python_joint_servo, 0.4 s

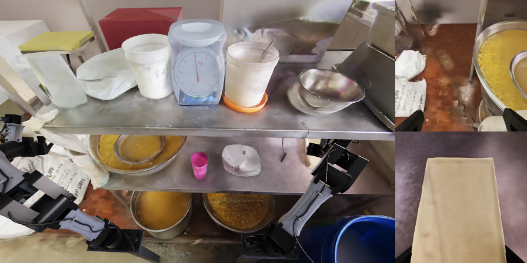R joints -44 134 94 -10 -18 -21, 460 -672 28, 67 -20 -72, -29 -96 -1, 76. L joints 64 90 96 -60 50 47, 273 584 324, 85 1 -53, 0 -100 -1, 92. Camera -117 -51 810, 67 4 -74, 4 -100 -3
right.servo_j([-0.763, 2.331, 1.649, -0.168, -0.322, -0.358])
right.gripper.move(0.076)
left.servo_j([1.120, 1.564, 1.673, -1.039, 0.877, 0.820])
left.gripper.move(0.092)

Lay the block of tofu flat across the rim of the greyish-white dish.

right.servo_j([-0.766, 2.259, 1.636, -0.184, -0.337, -0.348])
right.gripper.move(0.074)
